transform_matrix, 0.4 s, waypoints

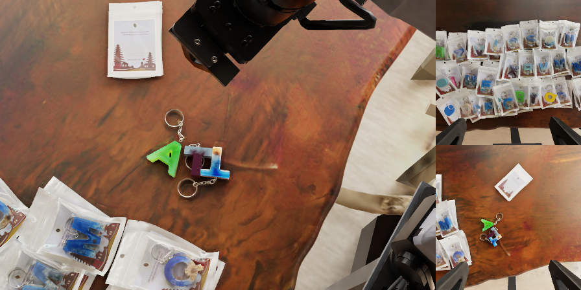R 311 -268 259, 40 -3 -91, -14 -99 -3, 92. L 279 273 305, 46 -2 -89, 0 -100 2, 92. Camera 155 -11 758, 18 -28 -94, -85 -53 0
right matrix: 0.904 -0.143 0.403 0.311 -0.141 -0.989 -0.034 -0.268 0.403 -0.026 -0.915 0.259; gripper: 0.092
left matrix: 0.887 0.005 0.461 0.279 0.014 -1.000 -0.017 0.273 0.461 0.021 -0.887 0.305; gripper: 0.092

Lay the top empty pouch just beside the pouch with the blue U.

right matrix: 0.686 -0.673 0.275 0.421 -0.648 -0.738 -0.189 -0.268 0.331 -0.049 -0.942 0.148
